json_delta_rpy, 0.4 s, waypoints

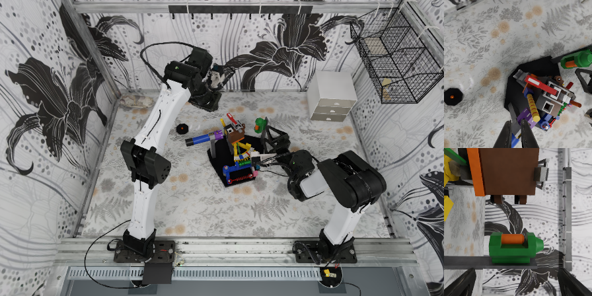R 384 -125 151, 88 48 2, -2 0 100, 85. L 436 73 254, 30 -35 -89, -52 -84 15, 9. Camera -125 39 903, 52 1 -86, 0 -100 -1

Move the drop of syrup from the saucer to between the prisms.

{"right": {"position": {"x": 0.2, "y": 0.0, "z": -0.3}, "rotation": {"roll": -0.1, "pitch": 0.1, "yaw": 0.0}, "grip": 0.94}, "left": {"position": {"x": 37.4, "y": 54.9, "z": -48.6}, "rotation": {"roll": 5.2, "pitch": 1.9, "yaw": 9.6}, "grip": 0.15}}
